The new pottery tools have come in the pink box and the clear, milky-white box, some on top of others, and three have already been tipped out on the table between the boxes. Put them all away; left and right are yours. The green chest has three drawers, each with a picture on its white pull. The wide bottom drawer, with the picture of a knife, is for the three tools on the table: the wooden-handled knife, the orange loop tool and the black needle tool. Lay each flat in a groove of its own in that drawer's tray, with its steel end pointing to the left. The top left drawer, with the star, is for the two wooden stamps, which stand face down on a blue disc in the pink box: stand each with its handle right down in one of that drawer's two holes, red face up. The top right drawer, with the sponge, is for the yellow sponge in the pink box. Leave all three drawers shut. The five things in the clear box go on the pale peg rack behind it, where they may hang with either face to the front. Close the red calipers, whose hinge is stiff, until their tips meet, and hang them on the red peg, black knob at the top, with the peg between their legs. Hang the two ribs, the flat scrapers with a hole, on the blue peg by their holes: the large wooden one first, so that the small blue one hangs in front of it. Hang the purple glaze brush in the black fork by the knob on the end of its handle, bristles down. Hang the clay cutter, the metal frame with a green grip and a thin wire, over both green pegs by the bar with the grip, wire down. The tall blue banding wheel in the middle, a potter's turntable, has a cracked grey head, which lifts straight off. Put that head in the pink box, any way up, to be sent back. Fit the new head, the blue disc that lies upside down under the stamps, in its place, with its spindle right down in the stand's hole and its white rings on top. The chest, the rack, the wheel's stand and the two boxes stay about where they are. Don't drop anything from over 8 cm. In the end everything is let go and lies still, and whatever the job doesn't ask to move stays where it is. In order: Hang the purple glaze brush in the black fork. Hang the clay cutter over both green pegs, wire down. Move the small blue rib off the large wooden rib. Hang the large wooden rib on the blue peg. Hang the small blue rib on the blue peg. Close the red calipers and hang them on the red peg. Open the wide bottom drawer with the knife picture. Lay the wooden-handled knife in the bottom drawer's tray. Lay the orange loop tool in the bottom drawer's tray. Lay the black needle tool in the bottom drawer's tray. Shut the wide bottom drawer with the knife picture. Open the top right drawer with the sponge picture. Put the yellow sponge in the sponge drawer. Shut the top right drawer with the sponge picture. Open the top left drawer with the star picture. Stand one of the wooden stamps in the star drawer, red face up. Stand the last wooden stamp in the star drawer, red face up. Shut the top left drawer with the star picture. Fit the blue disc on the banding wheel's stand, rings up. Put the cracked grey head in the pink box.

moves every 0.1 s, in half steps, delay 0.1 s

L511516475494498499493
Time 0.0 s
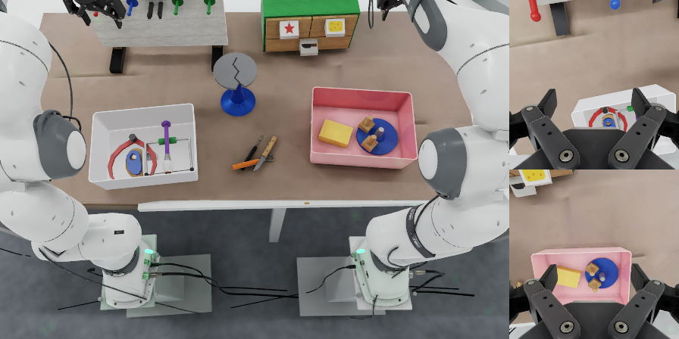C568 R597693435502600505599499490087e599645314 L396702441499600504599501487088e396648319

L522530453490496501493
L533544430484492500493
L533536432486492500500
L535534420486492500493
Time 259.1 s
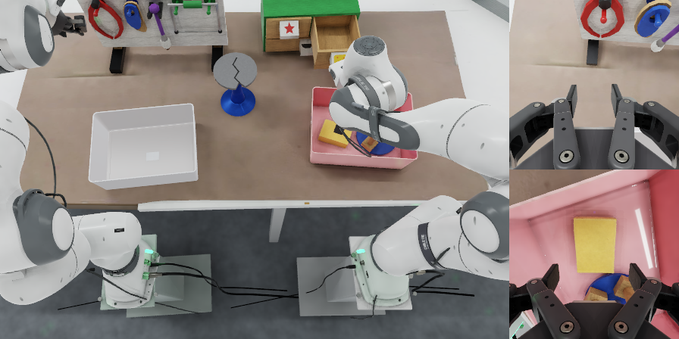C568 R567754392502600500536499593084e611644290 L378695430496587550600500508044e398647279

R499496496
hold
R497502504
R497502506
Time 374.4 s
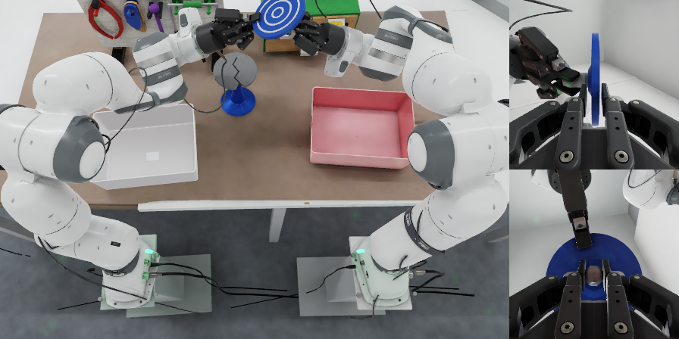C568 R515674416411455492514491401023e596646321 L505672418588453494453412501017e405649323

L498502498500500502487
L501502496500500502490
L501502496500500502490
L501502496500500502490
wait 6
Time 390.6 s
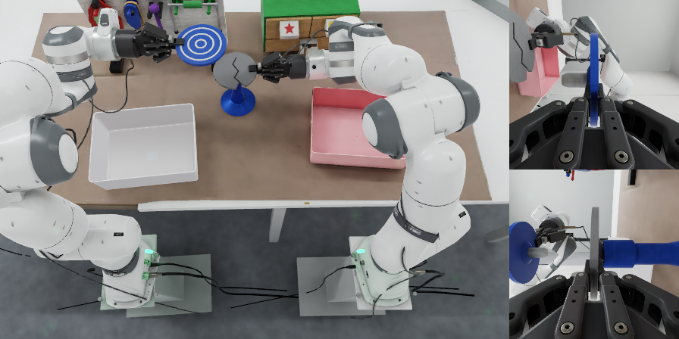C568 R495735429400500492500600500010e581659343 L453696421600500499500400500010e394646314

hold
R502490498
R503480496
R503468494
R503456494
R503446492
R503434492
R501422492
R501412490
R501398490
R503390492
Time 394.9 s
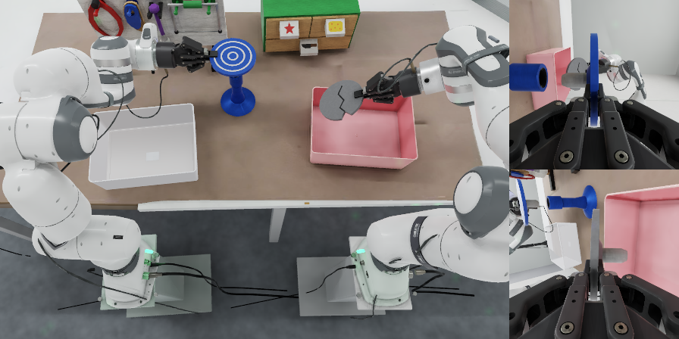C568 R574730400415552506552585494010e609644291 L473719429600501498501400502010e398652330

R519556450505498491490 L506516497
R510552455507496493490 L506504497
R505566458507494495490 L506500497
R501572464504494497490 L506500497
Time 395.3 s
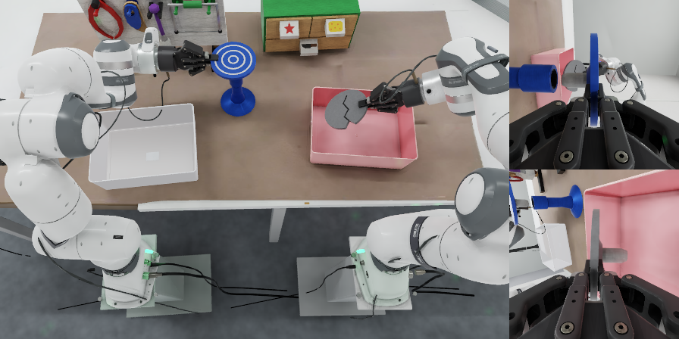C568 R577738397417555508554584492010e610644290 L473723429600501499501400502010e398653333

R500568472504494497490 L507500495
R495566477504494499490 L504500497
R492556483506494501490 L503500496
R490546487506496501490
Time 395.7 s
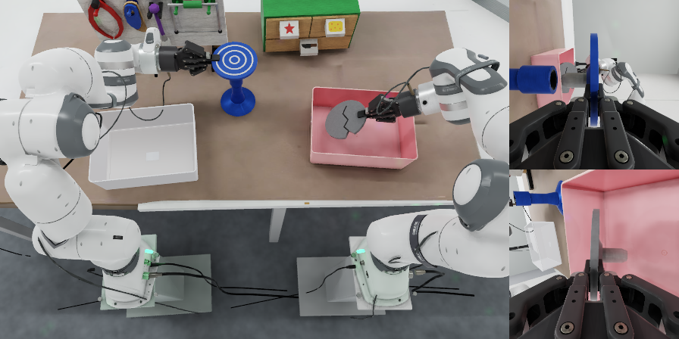C568 R579748395418557507556582492010e609644294 L474723429600501498501400500010e399653333

R487528488506496501490 L496498497
R485522488506496503490 L494498497
R483516488506496503490 L496496497
R483514488508496503490 L499496496
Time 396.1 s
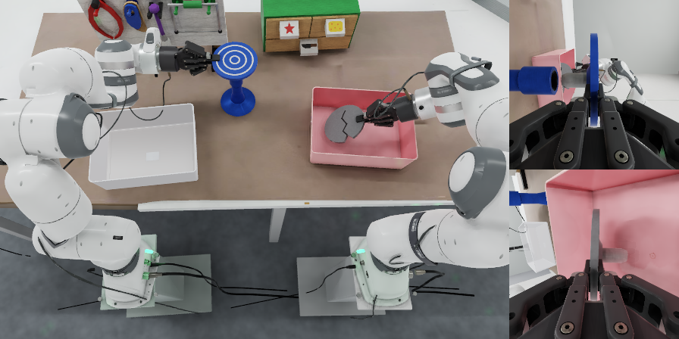C568 R579754395418557506557582492010e609643299 L474723429600502499502400500010e399653333

R486514486506496503490 L499496494
R486514486506496503490 L501498494
R486514486506496503490 L499500496
R484510486508496503490 L499502496
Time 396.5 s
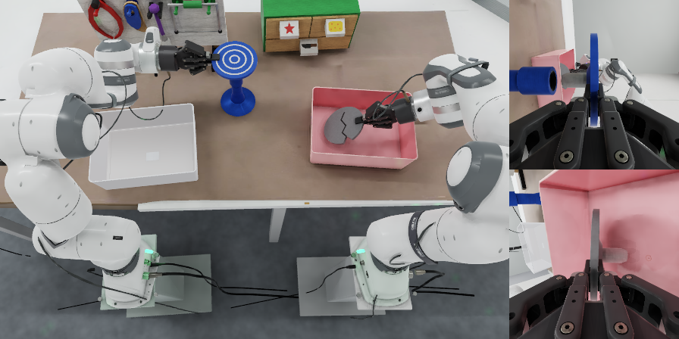C568 R579757395418557507556582492010e608644301 L474722429600502499502400499010e399653332

R484508486508496503490 L499502496
R484504486506496503490
R484500486506496503490
R484498486506496503490
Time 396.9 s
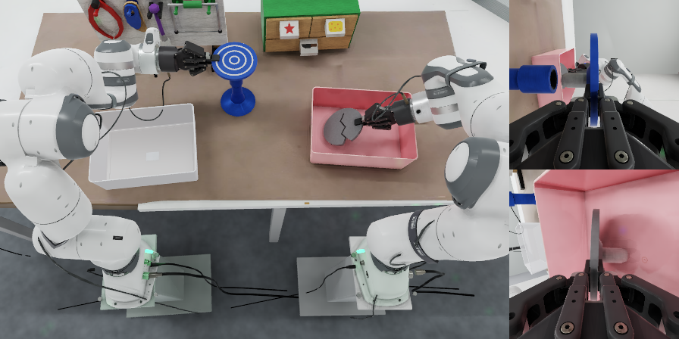C568 R579759395418557507556582492010e608644303 L474723429600502499502400500010e399652332

R484496486508496503490
R486494486508496503490
R486494486506496503490
R486494486506496501490
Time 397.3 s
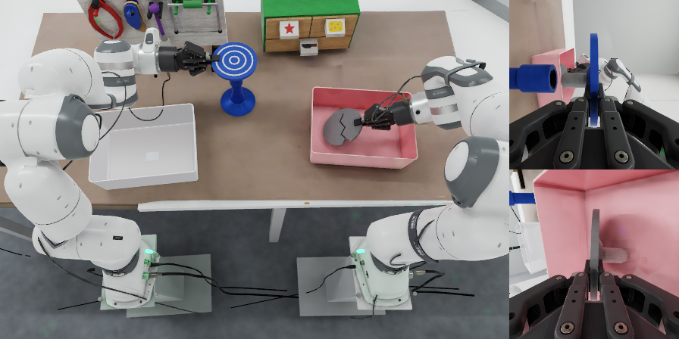C568 R579759395418557507556582493010e608644303 L474722429600502499502400500010e399652332

R488494486
R490494487
R491494489
R495494491
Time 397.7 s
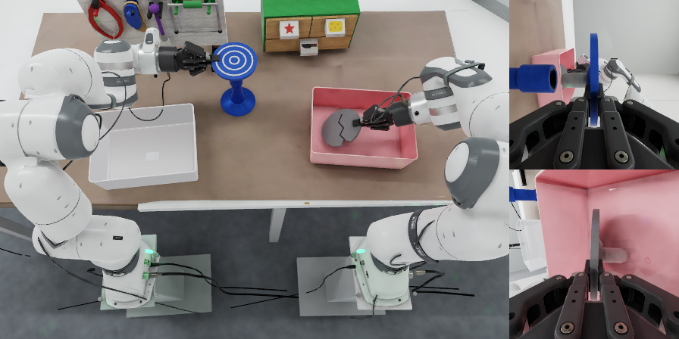C568 R578759394417556506556583495010e608644303 L474722429600502499502400500010e399652332

R499494496
R502494500
R504494503
R503494504
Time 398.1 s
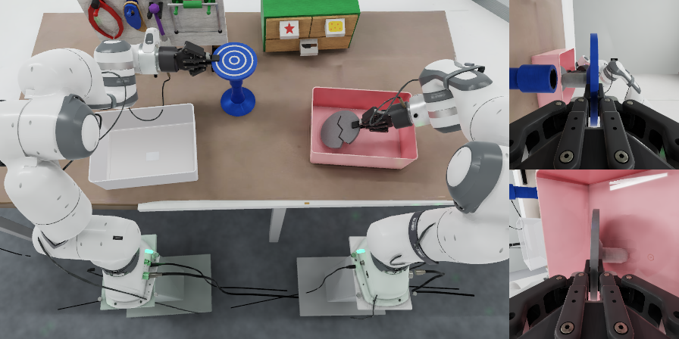C568 R577759393417556507556583496010e608644301 L474722429600502499502400500010e399652332

R503496504
R504498503
R504498503
R504500503
R504500503
R504500503
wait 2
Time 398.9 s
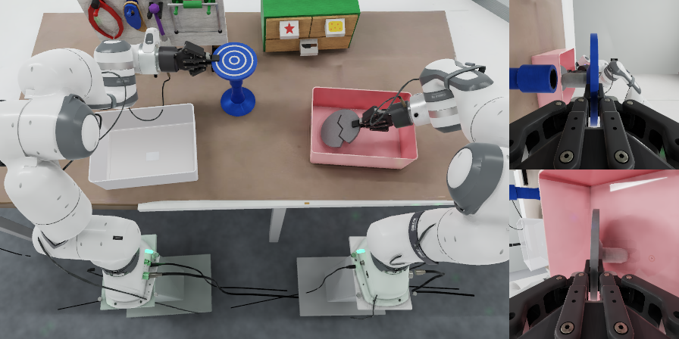C568 R577759393417556507556583496010e609644300 L474722429600502499502400500010e399652332

hold
hold
hold
hold
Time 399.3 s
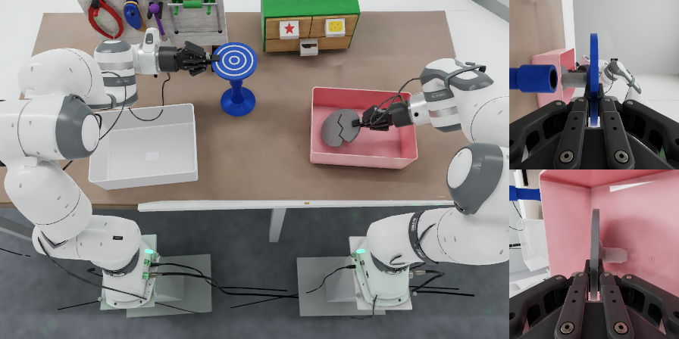C568 R577758393417556507556583496010e608644300 L474722429600502499502400500010e399652332

hold
hold
R500500500498500502524
R500500500498500502524
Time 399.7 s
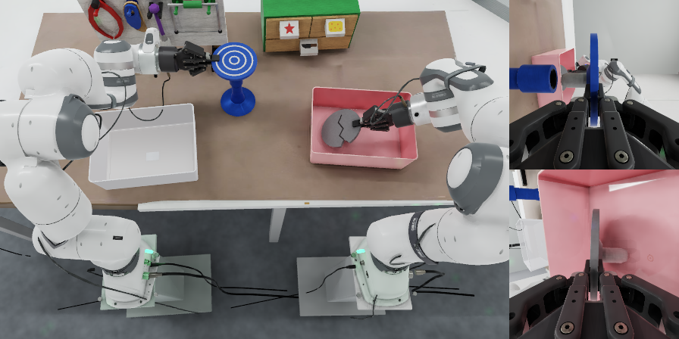C568 R577759393418556507556583496010e608643300 L474722429600502499502400500010e399652332

R500500500498500502524
R498502498500498502515
R498504498
R499504496
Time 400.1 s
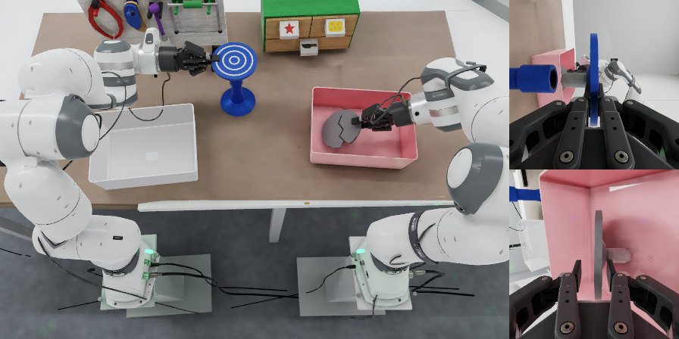C568 R577758393417556507556583495034e608643300 L474722429600502499502400500010e399652332

R500506498
R502506498
R502506498
R502506500
R502506500
R502504500
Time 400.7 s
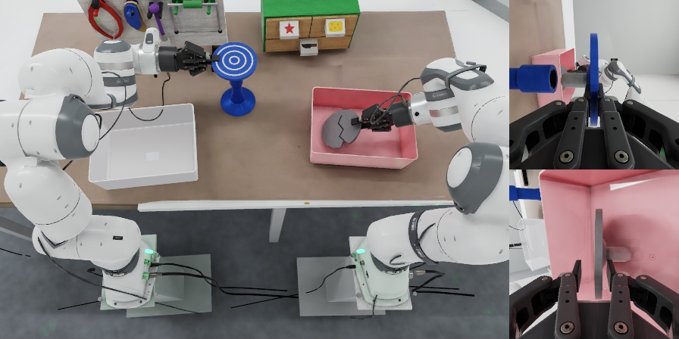C568 R577758393417556507555583495034e608644301 L474722429600502499502400500010e399652332

hold
hold
hold
hold
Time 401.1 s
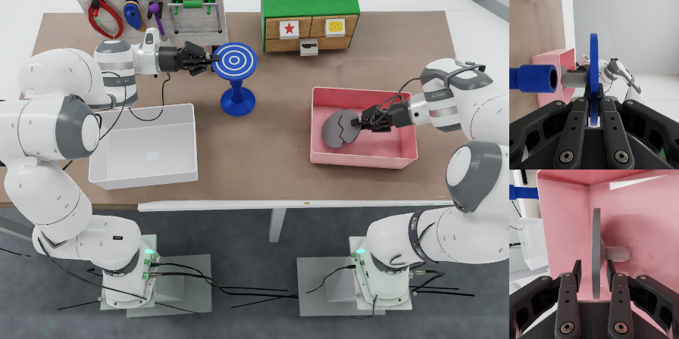C568 R577759393417556506556583495034e608644301 L474722429600502499502400500010e399652332

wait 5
R504496501 L500502502
R508494499 L499504506500500498490
R512490500 L499506506
R514488498 L499510508501500496490
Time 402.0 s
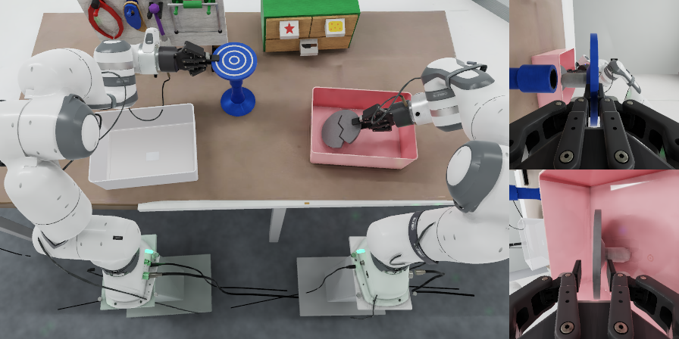C568 R578758393417555507555583496034e609644301 L474722429600502499502400500010e399652332

R517486496 L501514508
R515486496 L501516508501500494490
R515484496 L501520508501502494490
R515482496 L501522506503502494490
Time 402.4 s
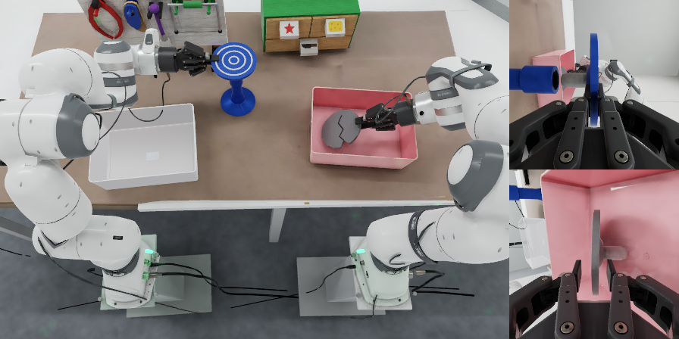C568 R580757393417555506555583496034e609644301 L474723429600501500501400501010e399653332

R513482496 L501522504503502494490
R513480496 L501522504505502495490
R513478494 L501522504507502495490
R511478493 L502520502507502495490
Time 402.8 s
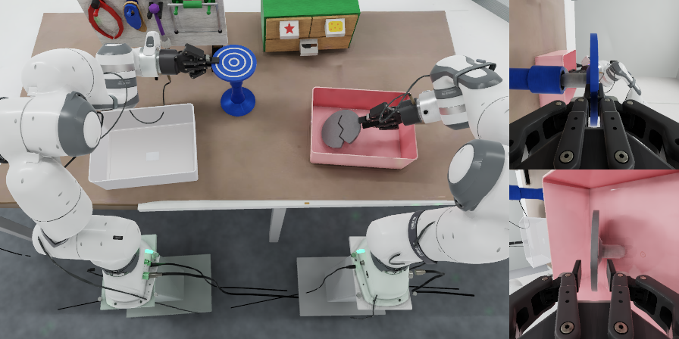C568 R583756393417555506555583497034e609644301 L473726430600501500501400503010e399654334

R509474495 L502522502507502495490
R507472495 L502522502507504495490
R507470495 L502524502507504495490
R505468493 L502528502507502495490
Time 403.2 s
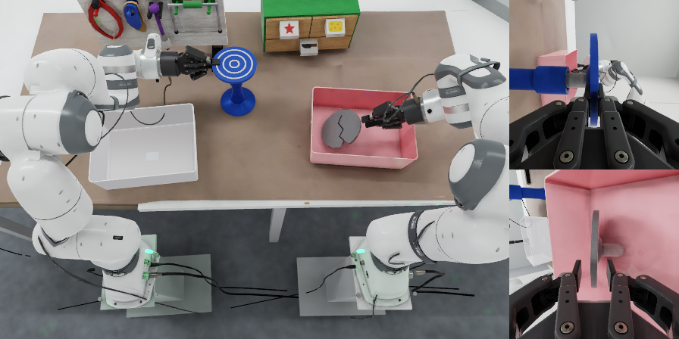C568 R585755393417555506555583497034e609644301 L474728430600501500501400502010e399654335

R503464492 L499530504506502497490
R501462492 L499530504506502497490
R499460492 L499528504506502497490
R499458492 L499526504506502497490
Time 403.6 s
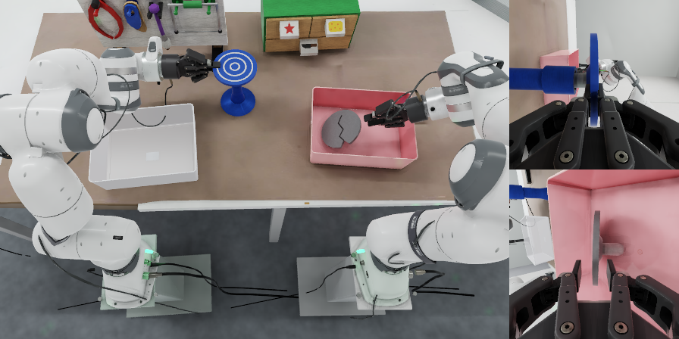C568 R586753394417555505555583497034e609644300 L474731429600500500500400502010e399655337

R499458490498506498500 L499524504506502497490
R497464490498506498500 L499520504506502497490
R495470489 L499516504506502497490
R493474489 L499512504506502497490
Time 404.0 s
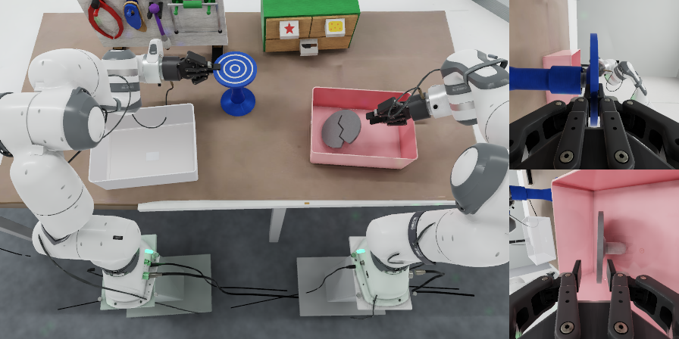C568 R587750394417556505556583497034e609644298 L474734429600500500500400503010e399656338

R493478489 L499508504506502497490
R491480489 L499506504504502497490
R491484491 L499504504
R493490493
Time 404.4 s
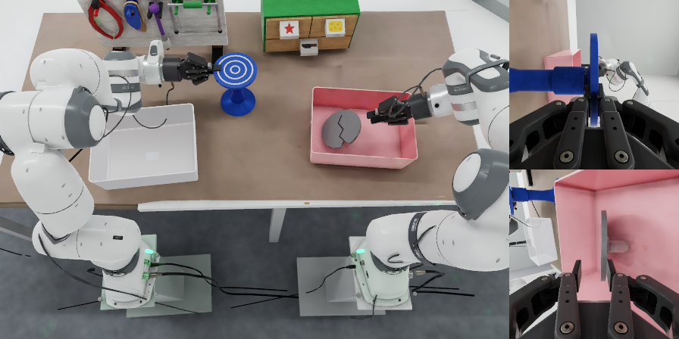C568 R587748393417556506556583495034e610644295 L474735429600500499500400501010e399657340

R496498497
hold
R503508504
R505508507
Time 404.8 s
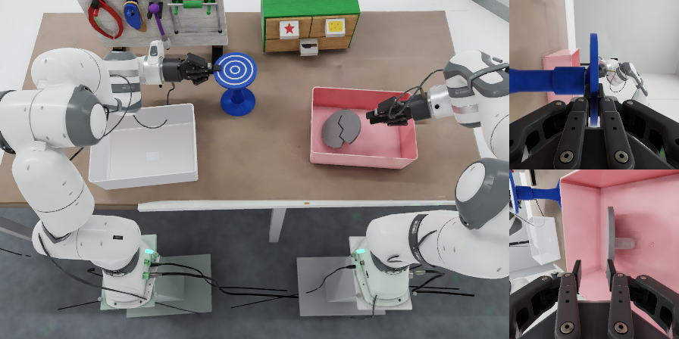C568 R586747392417556507555583495034e610644292 L474735430600498499498400500010e399657341

R503506506
R503506504
R501504504
R502504502
